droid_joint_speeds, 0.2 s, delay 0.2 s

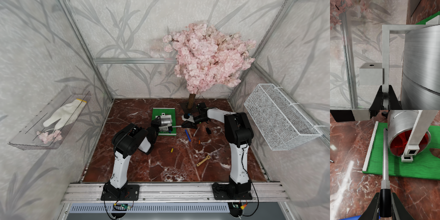R joints 11 130 89 -39 -54 -77, 409 -84 52, -5 81 -58, 100 7 0, 15. L joints -29 124 39 85 -16 90, 442 101 115, 97 -24 1, 0 0 -100, 8. Camera -54 58 797, 64 0 -77, -1 -100 0

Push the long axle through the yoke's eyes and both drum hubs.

[0.00, 0.02, 0.03, -0.01, 0.00, 0.00, 1.00, 0.00, 0.00, 0.00, 0.00, 0.00, 0.00, 1.00]
